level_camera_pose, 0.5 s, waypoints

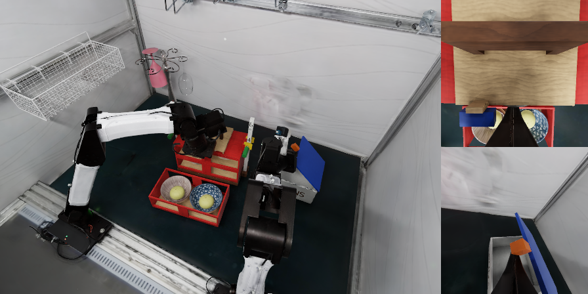R 256 647 571, 67 31 68, 74 -37 -56, 0. L -61 657 576, 13 92 37, 95 -1 -30, 0. Camera 817, 0 73 68, 100 0 0
R564662393567531568574463444000 L485664394513592537595499470000

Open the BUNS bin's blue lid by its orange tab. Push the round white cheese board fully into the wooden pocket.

R578654385567525570574465443000 L485664395513591538595498470000
